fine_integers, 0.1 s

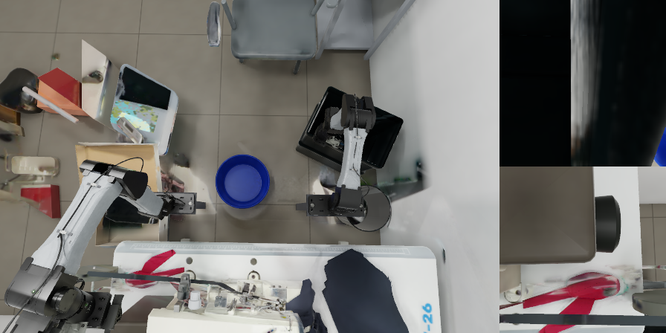R 272 -361 1032, 48 -2 -88, -2 -100 2, 92. L -347 333 397, -6 -10 -99, 91 -41 -2, 16. Camera 18 -6 1705, -16 0 -99, -2 100 0
27220,-36142,103230,30248,-241,7708,9220,-34690,33347,39734,25932,16711,-1711,1629

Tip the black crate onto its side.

27217,-36135,103251,30246,-238,7719,9220,-34306,32051,41821,25355,16727,-2112,0
